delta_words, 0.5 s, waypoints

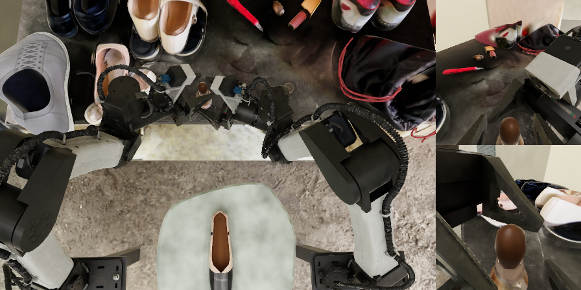R -31 706 295, -90 11 41, 41 -3 91, 74. L -31 657 293, 85 20 49, 50 0 -87, 51. Camera 1251, 1 97 24, 100 -1 0

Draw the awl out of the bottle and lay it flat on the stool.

R right 1 down 11 near 1 tipnear 2 tipright 2 close 1 L left 1 down 3 tipnear 1 close 1
